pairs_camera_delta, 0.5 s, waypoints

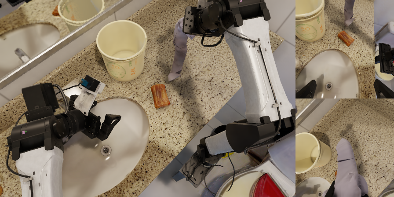R 135 -217 618, -13 -19 97, 98 9 15, 30. L -124 36 592, 52 -19 83, 81 43 -41, 94. Camera 796, 0 -43 -90

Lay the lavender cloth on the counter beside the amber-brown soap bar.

R: position x=+2 y=-99 z=+50 rotation rx=+0.9 ry=+1.9 rz=+7.2 grip=-6 | L: position x=+0 y=+0 z=-1 grip=+1
